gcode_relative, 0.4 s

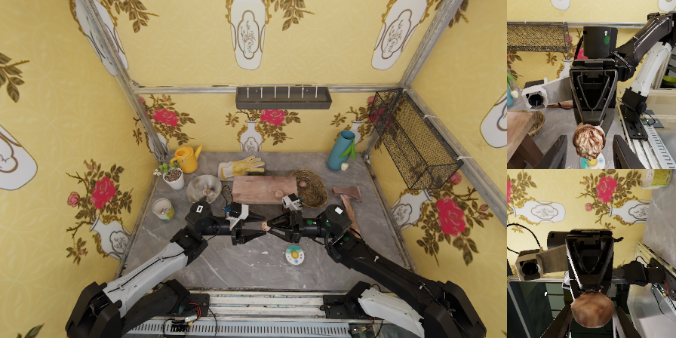R 177 -12 278, 1 100 1, -2 1 -100, 35. L 179 17 282, 2 -100 -2, -100 -2 1, 40. Camera -95 25 890, 63 3 -77, 1 -100 -2

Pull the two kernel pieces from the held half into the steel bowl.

T1 G91 G1 X0.0 Y0.0 Z0.0 A0.0 B0.0 C0.0 S26.4
T2 G91 G1 X2.1 Y0.6 Z-9.4 A0.1 B0.1 C0.0 S38.9
